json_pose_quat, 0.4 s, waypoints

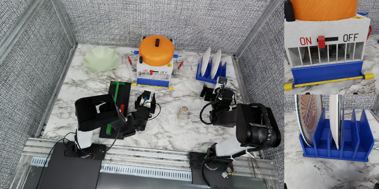R 381 -338 101, 94 -10 -34, -11 -99 -1, 95. L 286 15 134, 98 -19 -7, -19 -98 0, 44. Camera -161 22 871, 51 3 -86, 9 -100 1
{"right": {"position": [0.381, -0.338, 0.101], "rotation": [0.030, 0.816, -0.047, 0.575], "gripper": 0.095}, "left": {"position": [0.286, 0.015, 0.134], "rotation": [0.063, 0.727, -0.068, 0.680], "gripper": 0.044}}

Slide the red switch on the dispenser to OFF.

{"left": {"position": [0.298, 0.009, 0.131], "rotation": [0.064, 0.728, -0.075, 0.679]}}
